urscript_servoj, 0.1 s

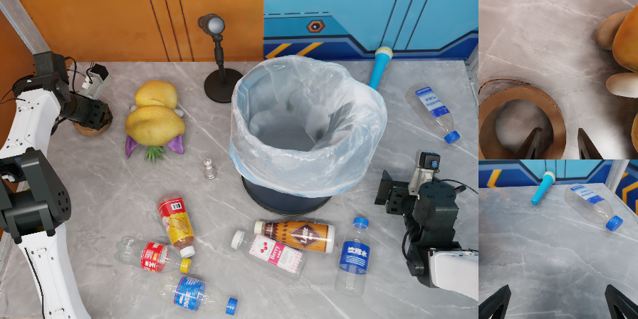R joints 1 89 21 42 8 4, 377 -320 67, 89 -12 -45, -13 -99 0, 93. L joints 14 144 128 -52 15 34, 566 398 40, 41 -17 -90, -39 -92 0, 38. Camera -4 -5 854, 48 6 -88, 2 -100 -5
servoj([0.0103, 1.5601, 0.3622, 0.7285, 0.1314, 0.0689]) # right
rq_move(0) # right
servoj([0.2362, 2.5084, 2.2310, -0.9150, 0.2601, 0.5898]) # left
rq_move(152) # left

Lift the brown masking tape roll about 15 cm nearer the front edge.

servoj([0.2326, 2.5329, 2.2203, -0.8827, 0.2639, 0.5688]) # left
rq_move(154) # left
